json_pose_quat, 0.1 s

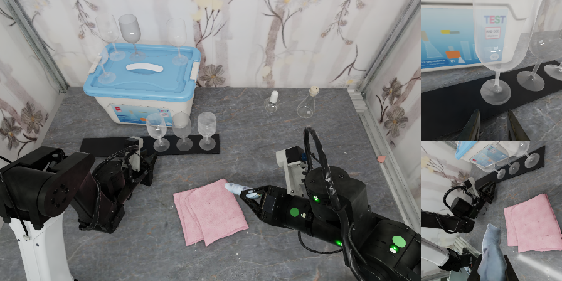R 207 -73 218, 50 70 -51, 15 -65 -75, 21. L 421 199 33, 91 -33 -27, -33 -94 3, 32. Camera -6 -2 712, 58 2 -81, 2 -100 -1
{"right": {"position": [0.207, -0.073, 0.218], "rotation": [0.418, -0.868, 0.041, -0.267], "gripper": 0.021}, "left": {"position": [0.421, 0.199, 0.033], "rotation": [0.115, 0.786, -0.126, 0.595], "gripper": 0.032}}

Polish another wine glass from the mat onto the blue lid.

{"right": {"gripper": 0.000}, "left": {"position": [0.423, 0.197, 0.044], "rotation": [0.113, 0.772, -0.128, 0.613], "gripper": 0.033}}
